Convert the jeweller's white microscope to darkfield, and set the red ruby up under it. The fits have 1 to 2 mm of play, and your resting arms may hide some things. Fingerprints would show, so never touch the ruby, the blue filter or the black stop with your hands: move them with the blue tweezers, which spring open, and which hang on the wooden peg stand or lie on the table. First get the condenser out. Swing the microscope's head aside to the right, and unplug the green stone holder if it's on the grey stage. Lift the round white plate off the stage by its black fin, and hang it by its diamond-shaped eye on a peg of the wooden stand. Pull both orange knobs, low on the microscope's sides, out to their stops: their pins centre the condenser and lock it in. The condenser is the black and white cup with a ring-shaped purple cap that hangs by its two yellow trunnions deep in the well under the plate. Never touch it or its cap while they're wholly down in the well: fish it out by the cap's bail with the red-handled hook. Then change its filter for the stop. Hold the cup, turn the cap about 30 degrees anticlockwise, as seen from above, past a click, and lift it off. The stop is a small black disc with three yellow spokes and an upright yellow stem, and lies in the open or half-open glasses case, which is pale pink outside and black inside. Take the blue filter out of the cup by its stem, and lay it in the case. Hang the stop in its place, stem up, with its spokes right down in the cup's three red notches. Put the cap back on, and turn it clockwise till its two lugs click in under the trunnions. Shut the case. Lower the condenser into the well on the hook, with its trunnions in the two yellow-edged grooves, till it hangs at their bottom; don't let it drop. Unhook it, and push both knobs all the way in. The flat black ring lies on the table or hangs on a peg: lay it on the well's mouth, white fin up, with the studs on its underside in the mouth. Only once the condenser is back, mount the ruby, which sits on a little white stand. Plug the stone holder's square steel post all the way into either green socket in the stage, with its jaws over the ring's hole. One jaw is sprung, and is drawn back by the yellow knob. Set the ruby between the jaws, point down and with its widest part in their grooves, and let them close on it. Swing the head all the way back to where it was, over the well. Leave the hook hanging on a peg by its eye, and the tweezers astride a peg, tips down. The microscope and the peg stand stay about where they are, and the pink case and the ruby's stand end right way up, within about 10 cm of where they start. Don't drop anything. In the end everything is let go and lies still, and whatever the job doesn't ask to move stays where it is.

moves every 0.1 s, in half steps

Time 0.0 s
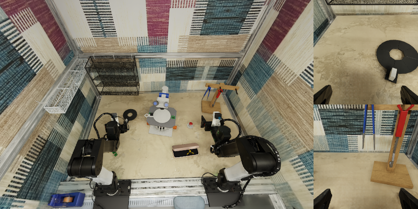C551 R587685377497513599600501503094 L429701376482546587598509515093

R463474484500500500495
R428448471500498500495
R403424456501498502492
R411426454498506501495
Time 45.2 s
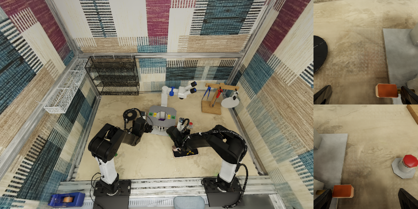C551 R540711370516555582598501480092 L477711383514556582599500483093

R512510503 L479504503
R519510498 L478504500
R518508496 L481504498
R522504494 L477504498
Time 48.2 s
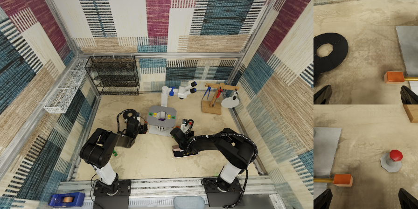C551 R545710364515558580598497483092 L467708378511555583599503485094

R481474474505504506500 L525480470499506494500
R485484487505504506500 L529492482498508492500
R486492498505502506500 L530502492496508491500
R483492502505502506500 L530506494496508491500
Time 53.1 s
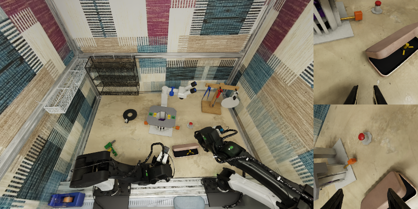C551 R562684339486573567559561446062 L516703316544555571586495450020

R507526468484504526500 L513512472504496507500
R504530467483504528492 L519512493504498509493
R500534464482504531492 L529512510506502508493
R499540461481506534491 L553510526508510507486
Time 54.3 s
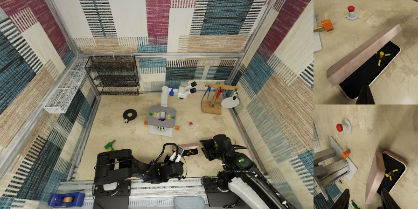C551 R565692330467573560522568430043 L534705318553552567579497439000

R491522478490500520495 L494506505
R492526475491500522500 L493506504
R495526476489502523500 L495504503
R492526475489500523500 L496504500
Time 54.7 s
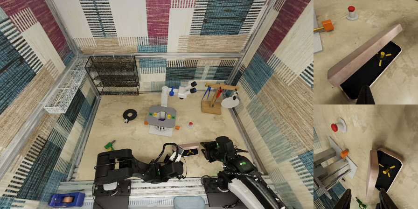C551 R566694328463572559513567427040 L534705318553552567579498439000

R490520480491498518500 L496504500
R488516484493496512500 L496504500
R488514488495494509500 L496504500
R490512489496494506500 L496504500
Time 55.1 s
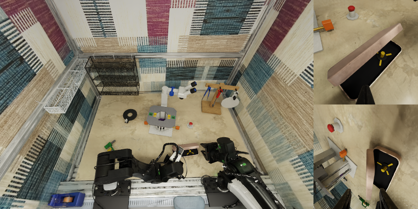C551 R566695327461571558509566425040 L534705318553552567579499439000

R491512491498494505500 L496504502
R491512491498494505500
R495508494499496503500
R496504497
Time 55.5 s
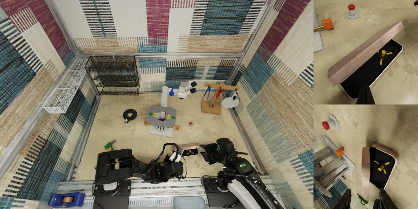C551 R565696325458572556509565424040 L534706318552552567579499439000

hold
hold
hold
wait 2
R489510510 L504510507500500500505
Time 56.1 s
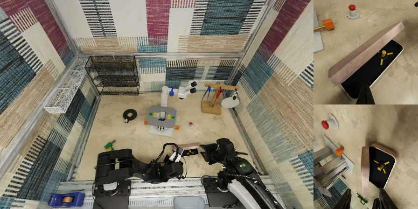C551 R564696325458571556509565424040 L533706319552552568580500439000

R480522519498500501500 L509522514
R475530526 L512530516
R479528530 L519524515
R485512529504506500500 L522506509500504491500
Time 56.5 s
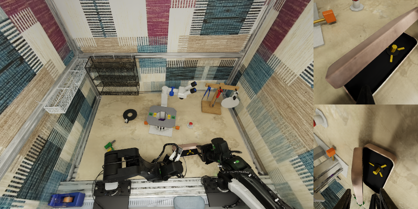C551 R561703326457574551512561422040 L532713322548555569581504441000

R486502531508506503500 L524500504500506491500
R490502529507506501500 L525498501499506489500
R492506524504506500500 L522500500500506491500
R494508521504506500500 L519502498498506492500
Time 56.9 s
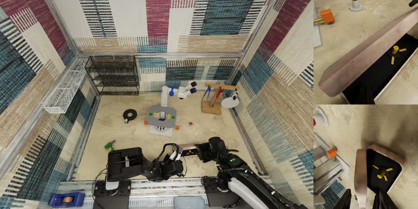C551 R559704329456573553511563423040 L533714323548554569581504441000

R494508521504506500500 L518500496498506492500
R496508520 L518500496498506492500
R496504515 L515502495498504492500
R500500513 L513506496498504492500
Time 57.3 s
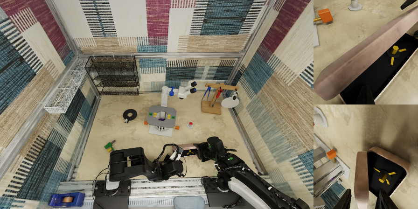C551 R558705331456572554510563423040 L534715323549553569580503441000

R501496511502504499495 L513504494497504495500
R502500508502504499495 L511504495497504495500
R503500505501504497490 L508504494496506497500
R503500505502504499490 L508504494496506497500
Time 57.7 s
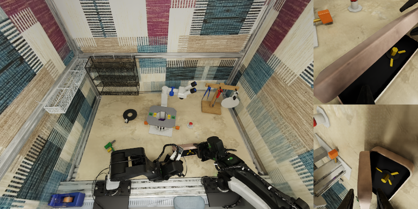C551 R558705331456572554510564424030 L535715323550552569581502441000

R503500505501504497490 L507504492496506497500
R502500504499502498490 L507504492496504497500
R501500502499500498490 L507504492
R501498502500500500490 L505504493
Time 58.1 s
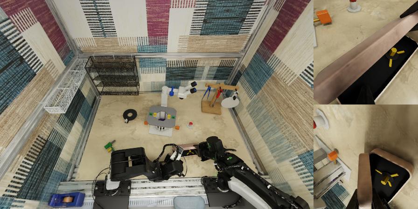C551 R558705332458572555509563423017 L535715323551552569580501440000

R501496502501500502492 L504504494
R500496500500500500494 L504504494
R500496500500500500495 L502504495
R499498498500500500495 L501504497
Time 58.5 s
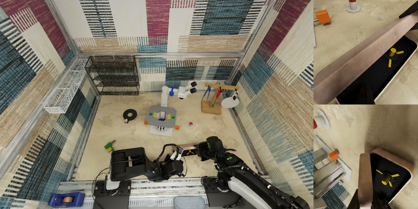C551 R558705332458572555509564423015 L535715323551552569580501440000

R500498500500500500505
hold
L499504498
L499504498
L499504498
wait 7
R499496507487500500500
R499494512474500497500
R496492515462498496500
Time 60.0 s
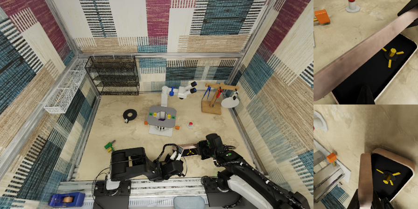C551 R558704333459578548509556418015 L536715323552552568580500440000

R494494516460496495500
R494494514461496497500
R495496513462496496500
R495500512461496497500 L497502499
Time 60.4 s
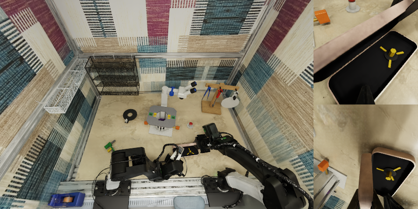C551 R558704336463588529511535407015 L536715323552552568580500440000

R495500512461496497500
R495500513459496498500
R496502511459498498500 L497502499
R496502511459498498500 L497502499
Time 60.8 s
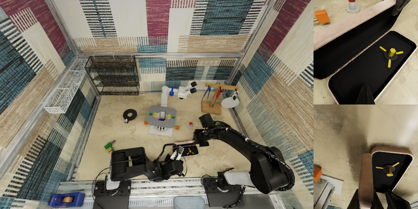C551 R557703339466594509513514402015 L536715323552552568580500440000

R496504511459500498500 L497502499
R498504505470500499500 L497502499
R500504504473500500500 L497502499
R500504504470502499500 L497502499
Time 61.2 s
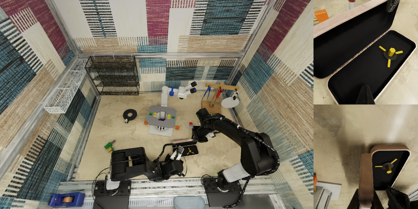C551 R557703341468594493514498401015 L536715323552552568580500440000

R500506504470502499500 L497502499
R500508504468502498500 L497502499
R500506504466502499500 L497502499
R502506504469504500500
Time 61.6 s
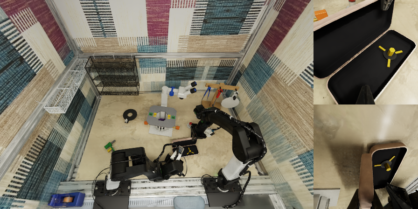C551 R556704343470593479515482403015 L536715323551552568580500440000

R502506499479504502500 L497502499
R504502494489504501500 L497502499
R503502496494504501500
R503502496494504501500 L497502499
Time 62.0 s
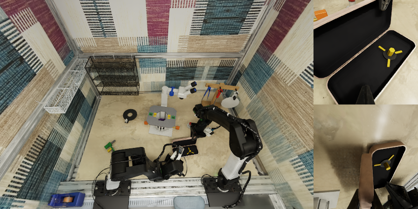C551 R556704344470592475515479403015 L536715323551552568580500440000

R503502496494504501500 L497502499
R501504497495504503500
R501504497
R501504497
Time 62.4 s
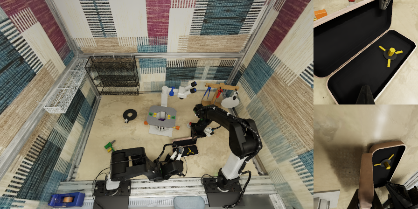C551 R556704344469592474514477404015 L536715323551552568580500440000

R500502496
R500502496
R500502496
R500502496
R500502496
R500502496
R500502496
R500502496
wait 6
R499500498500500500524
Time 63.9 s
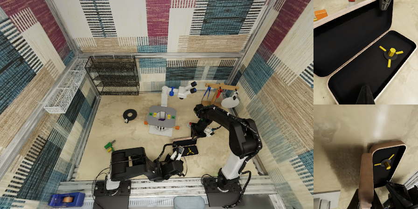C551 R557704344469591474512477404019 L536715323551552568580500440000

R500498500500500500524 L500500500
R501498497500498500515
R501498497
R507482501
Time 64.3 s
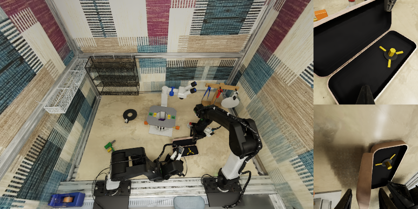C551 R557704344468591475512477403038 L536715323551552568580500440000

R511466504
R515452508 L496486497
R517442512 L494474492
R513454505499494498500 L491464491
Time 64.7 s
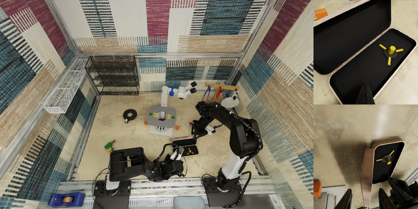C551 R558700347468591476510478403038 L535715322550554567579502439000

R509470496497494499500 L494456492
R505482491496492497500 L499452498502498490500
R505486493499492498500 L506452504503496488500
R503488496501494497500 L512446507505494482500
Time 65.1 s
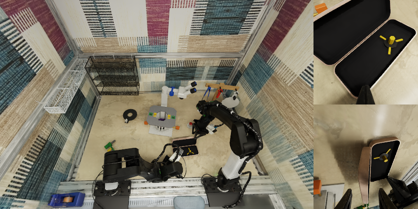C551 R559698346468591474510476404038 L532714319548559565578506437000

R504488498502494499500 L516442510506494479500
R503490501 L519436511506494477500
R503492501 L520428513506494475500
R502496499 L521426512507494474500
